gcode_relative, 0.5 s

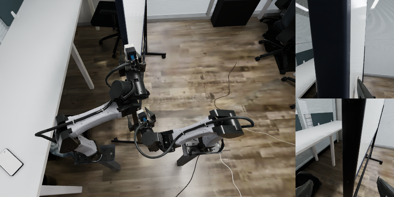R 141 54 166, 93 37 -8, 37 -93 0, 92. L 283 71 448, 95 19 24, 20 -98 -1, 39. Camera -183 23 896, 49 -3 -87, -7 -100 0

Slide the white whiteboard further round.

T1 G91 G1 X68.8 Y19.2 Z-0.4 A1.0 B-2.9 C-18.4 S87.3
T2 G91 G1 X-36.9 Y-41.8 Z19.3 A-2.4 B-3.7 C-18.3 S91.8
